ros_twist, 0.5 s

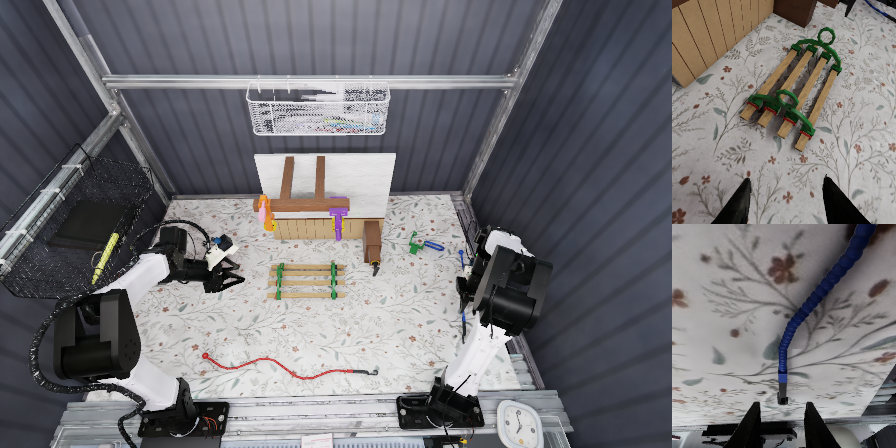R 244 -438 44, -33 8 -94, -23 -97 0, 29. L 334 213 122, 26 -75 -61, -88 -44 16, 47. Camera -131 -53 891, 64 -2 -77, -2 -100 0

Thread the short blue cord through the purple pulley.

right_twist: {linear: {x: -0.016, y: 0.005, z: -0.030}, angular: {x: 0.00, y: 0.00, z: 0.00}}
right_gripper: {position: 0.028}
left_twist: {linear: {x: 0.001, y: 0.000, z: 0.001}, angular: {x: 0.00, y: -0.01, z: 0.00}}
left_gripper: {position: 0.047}
